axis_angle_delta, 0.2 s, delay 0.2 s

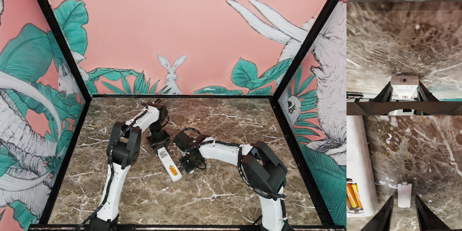R 283 -16 17, 13 6 -99, 52 -85 1, 44. L 364 120 17, -33 -16 -93, 50 -86 -3, 48. Camera -109 61 881, 63 0 -78, 1 -100 0

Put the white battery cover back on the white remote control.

right position: 0.1 0.1 -0.1; rotation: 0.74 -0.64 0.21 0.3; gripper: 3.8
left position: 0.3 -0.2 -0.7; rotation: -0.10 -0.53 0.84 1.1; gripper: 3.0
